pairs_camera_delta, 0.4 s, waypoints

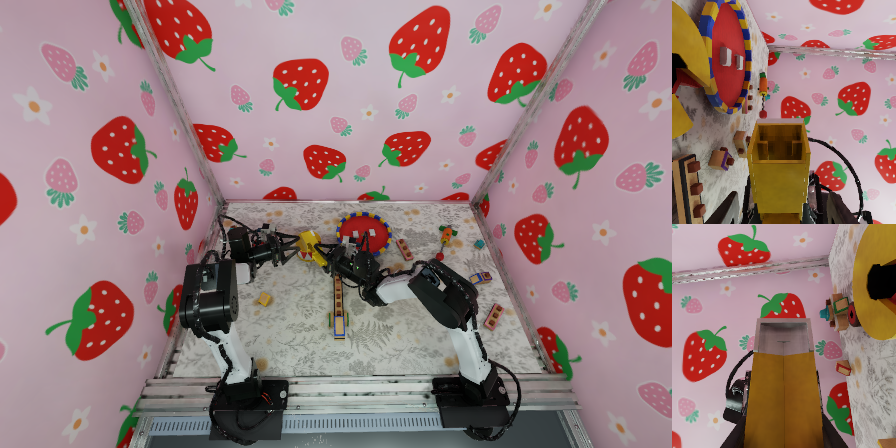R -61 86 897, -83 -44 35, -7 70 71, 38. L -132 66 906, 91 -25 34, 8 -69 -72, 52. Camera 904, 2 -63 -78

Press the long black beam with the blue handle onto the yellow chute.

R: position x=+30 y=-23 z=+5 rotation rx=+4.8 ry=+10.8 rz=-3.6 grip=-38 | L: position x=-23 y=-4 z=-26 rotation rx=-1.4 ry=-0.6 rz=+0.4 grip=+1
